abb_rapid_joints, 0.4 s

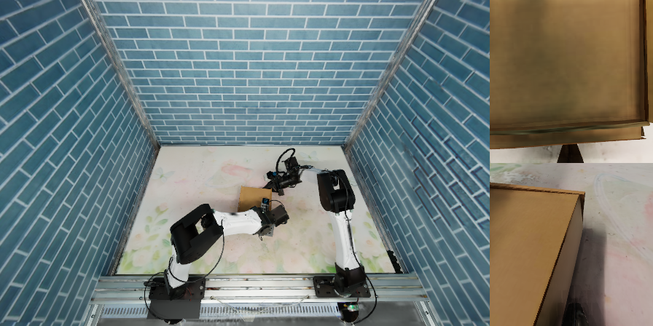R joints 14 139 95 -31 -61 -74, 428 -45 15, -10 88 -46, 99 11 0, 0. L joints -62 111 70 -35 -19 -48, 234 -16 23, 39 -4 -92, -16 -99 -2, 0. Camera -121 66 888, 64 -1 -77, -1 -100 1
T_ROB_R: MoveAbsJ [14.3,139.1,94.8,-30.9,-61.3,-74.5], vmax, fine, tool0;
T_ROB_R: g_MoveTo 0.0;
T_ROB_L: MoveAbsJ [-61.8,111.4,69.7,-34.7,-19.0,-47.9], vmax, fine, tool0;
T_ROB_L: g_MoveTo 0.0;

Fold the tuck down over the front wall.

T_ROB_R: MoveAbsJ [14.3,139.6,95.1,-32.5,-63.7,-75.4], vmax, fine, tool0;
T_ROB_L: MoveAbsJ [-59.0,114.0,73.5,-34.6,-17.8,-44.7], vmax, fine, tool0;
